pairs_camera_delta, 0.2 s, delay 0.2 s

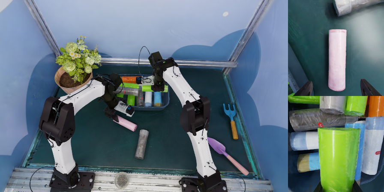R 64 -49 922, -11 33 94, 6 -94 34, 36. L -123 101 873, 30 66 69, -46 73 -50, 71. Camera 870, -1 -57 -82

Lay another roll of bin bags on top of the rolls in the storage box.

R: position x=-6 y=-3 z=-3 rotation rx=-0.3 ry=-2.4 rz=-0.4 grip=-11 | L: position x=+4 y=+6 z=-2 rotation rx=+0.3 ry=+1.4 rz=+0.5 grip=+1
